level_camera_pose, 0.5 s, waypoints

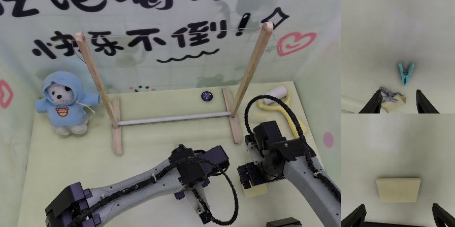R 259 797 163, 0 100 -1, 97 0 25, 93. L 46 781 136, 6 100 3, -90 7 -43, 49. Camera 852, -1 90 43, 100 1 0
R565699291500600499597500525093 L511695284506600503410507457049

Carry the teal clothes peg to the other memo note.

L509699283500600500409499457048
